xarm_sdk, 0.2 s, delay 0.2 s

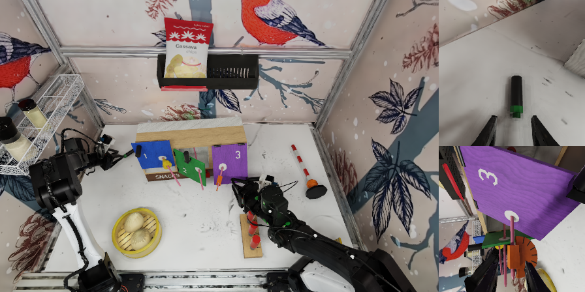R 284 -100 180, 76 60 -24, -21 -13 -97, 28. L 521 416 38, 64 -56 -53, -67 -75 -2, 35. Camera -116 -31 883, 63 -2 -77, -1 -100 2
right.set_servo_cartesian([283.8, -99.8, 180.3, -104.1, 1.7, -52.4])
right.set_gripper_position(262)
left.set_servo_cartesian([521.2, 415.8, 37.5, -178.3, -58.2, -43.3])
left.set_gripper_position(331)

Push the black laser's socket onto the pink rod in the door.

right.set_servo_cartesian([284.1, -100.0, 180.1, -104.1, 1.7, -52.6])
left.set_servo_cartesian([521.2, 413.9, 40.4, -178.9, -59.2, -43.3])
left.set_gripper_position(340)
